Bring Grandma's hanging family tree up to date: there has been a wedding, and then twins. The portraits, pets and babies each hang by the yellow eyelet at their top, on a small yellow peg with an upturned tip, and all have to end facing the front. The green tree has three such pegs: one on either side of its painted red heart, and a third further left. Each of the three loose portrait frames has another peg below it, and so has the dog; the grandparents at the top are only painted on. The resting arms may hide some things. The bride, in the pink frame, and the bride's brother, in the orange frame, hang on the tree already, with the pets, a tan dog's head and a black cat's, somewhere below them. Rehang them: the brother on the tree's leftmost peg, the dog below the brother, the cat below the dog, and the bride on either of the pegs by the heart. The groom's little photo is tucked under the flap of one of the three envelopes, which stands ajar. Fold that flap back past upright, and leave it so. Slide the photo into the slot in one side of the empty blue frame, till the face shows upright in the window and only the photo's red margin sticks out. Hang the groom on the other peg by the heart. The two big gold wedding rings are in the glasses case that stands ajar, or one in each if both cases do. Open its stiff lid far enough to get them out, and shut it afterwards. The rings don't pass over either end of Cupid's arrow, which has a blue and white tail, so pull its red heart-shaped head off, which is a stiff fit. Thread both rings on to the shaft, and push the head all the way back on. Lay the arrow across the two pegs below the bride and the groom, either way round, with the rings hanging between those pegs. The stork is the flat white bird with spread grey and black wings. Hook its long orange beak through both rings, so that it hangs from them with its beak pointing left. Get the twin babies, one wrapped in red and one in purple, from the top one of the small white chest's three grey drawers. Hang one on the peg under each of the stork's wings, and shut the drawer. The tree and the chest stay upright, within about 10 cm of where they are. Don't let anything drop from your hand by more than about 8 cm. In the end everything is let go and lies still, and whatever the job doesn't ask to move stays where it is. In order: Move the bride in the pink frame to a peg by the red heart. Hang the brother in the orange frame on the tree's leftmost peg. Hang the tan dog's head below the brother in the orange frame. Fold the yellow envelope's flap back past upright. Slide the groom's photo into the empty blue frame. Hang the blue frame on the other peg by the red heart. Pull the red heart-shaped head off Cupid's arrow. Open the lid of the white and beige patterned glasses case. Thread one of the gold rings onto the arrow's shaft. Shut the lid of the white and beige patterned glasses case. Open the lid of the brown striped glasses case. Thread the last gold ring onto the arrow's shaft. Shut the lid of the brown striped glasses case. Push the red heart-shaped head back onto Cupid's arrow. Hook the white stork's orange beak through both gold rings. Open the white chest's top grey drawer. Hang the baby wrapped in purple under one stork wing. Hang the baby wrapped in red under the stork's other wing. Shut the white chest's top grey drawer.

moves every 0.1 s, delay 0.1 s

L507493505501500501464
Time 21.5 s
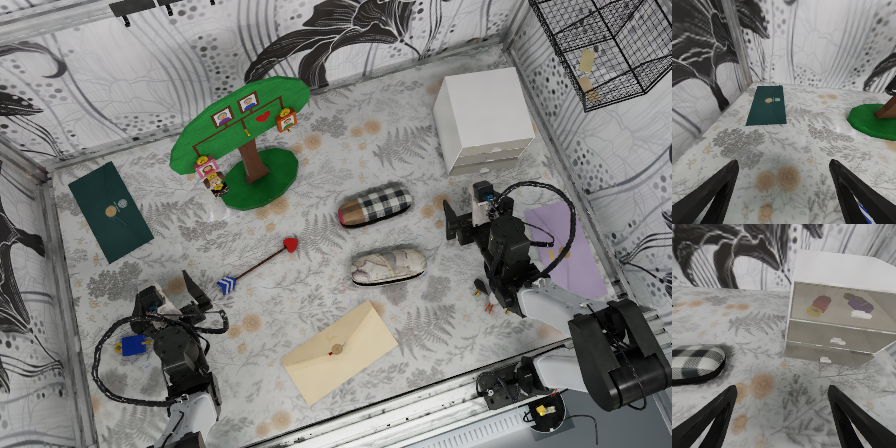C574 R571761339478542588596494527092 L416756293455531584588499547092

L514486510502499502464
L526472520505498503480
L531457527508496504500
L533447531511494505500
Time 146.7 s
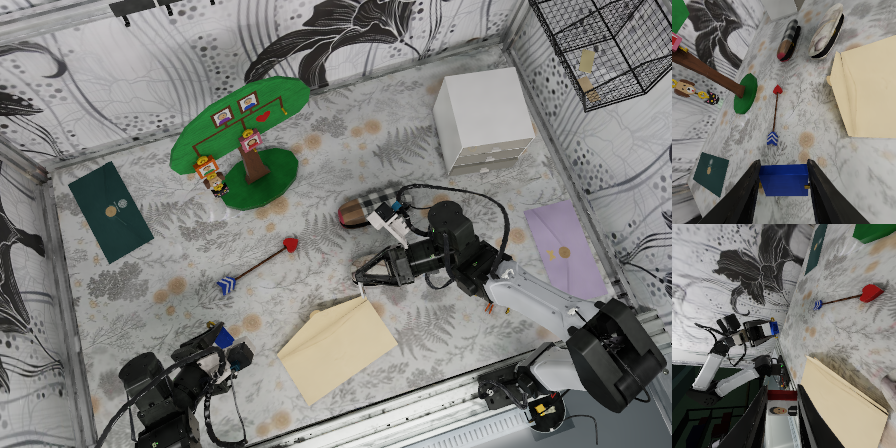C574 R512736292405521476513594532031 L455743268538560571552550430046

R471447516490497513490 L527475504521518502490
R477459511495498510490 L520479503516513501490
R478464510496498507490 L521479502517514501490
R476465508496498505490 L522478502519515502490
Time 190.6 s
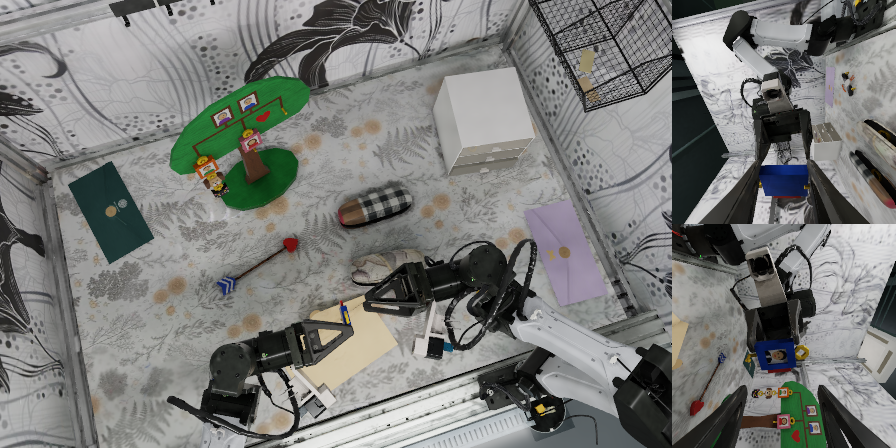C574 R514712278403498474500400506072 L509714267597499526497599515046

R492505499510501501500
R491503499510501502500
R492502500507501501500
R494502502504501500500
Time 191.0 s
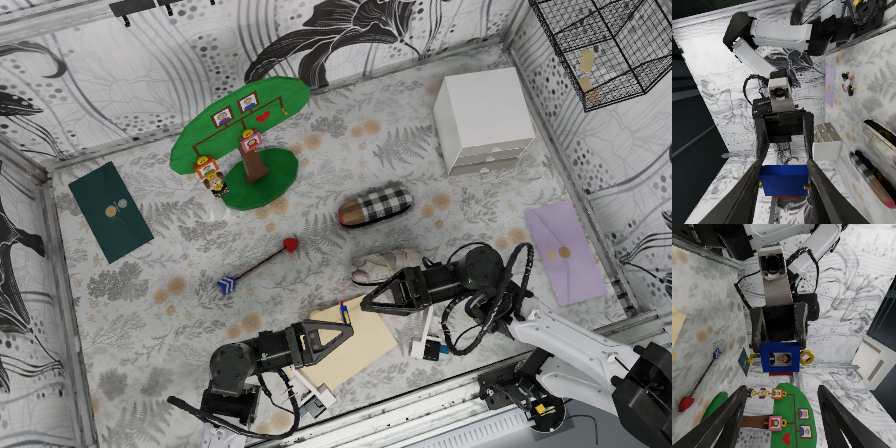C574 R513713277404499474502400497072 L509714267597499526497599515046

R495500502
R496499501
R496499501
R496499501
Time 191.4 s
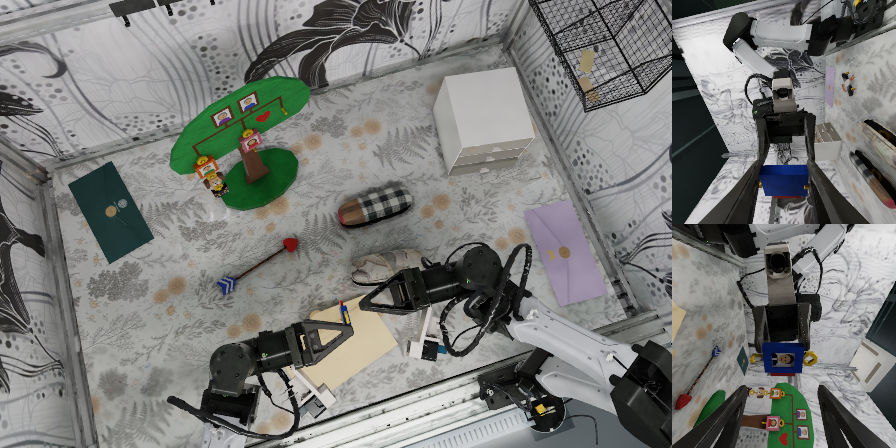C574 R513714277403499474503400493072 L509714267597499526497599515046

R496499501
R496499501
R496499501
R496498501
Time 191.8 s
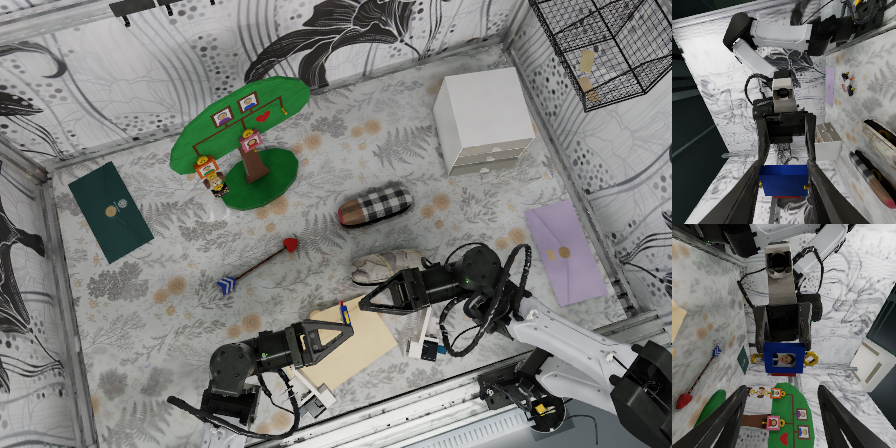C574 R513714277403500474502400493072 L509714267597499526497599515046

R496498501
R496498501
R496498501
R496498501
R497498501
R499499501
hold
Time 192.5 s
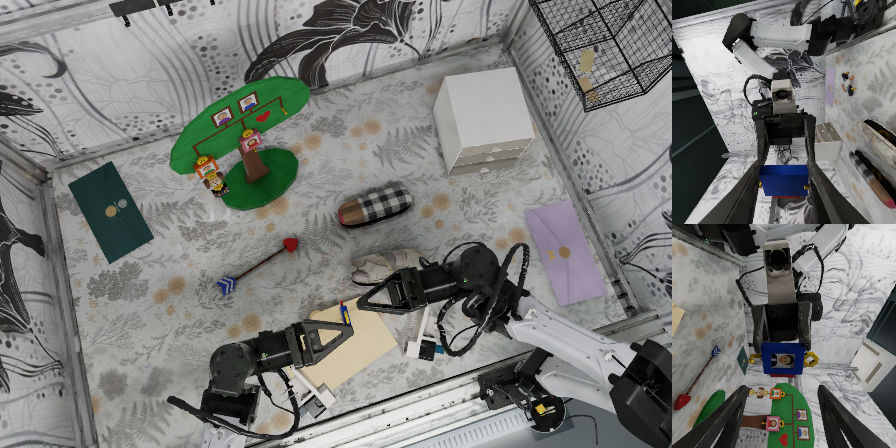C574 R512714277403500474502400493072 L509714267597499526497599515046

hold
R494500500499499501500
R489500499499498502500
R488499499499499503500
R490495499499499504500
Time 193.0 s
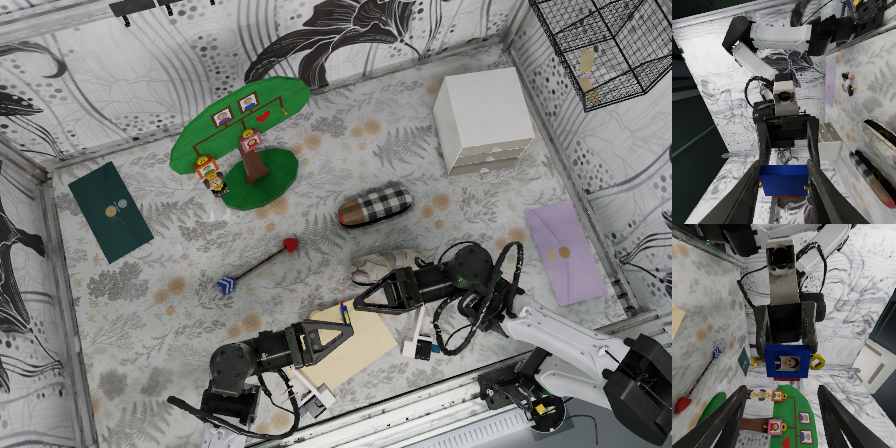C574 R510715277404500474501400494072 L509714267597499526497599515046

R492491499500500504500
R491491499500500504500
R493492499500500503500
R493494499
